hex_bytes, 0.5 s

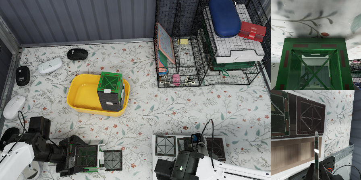R 237 758 133, 55 79 28, 81 -58 3, 6. L -184 802 179, 71 70 4, -5 0 100, 77. Camera 864, -1 87 49, 100 1 0

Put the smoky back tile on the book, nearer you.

7778118717E7801804FFF800800800800800800996
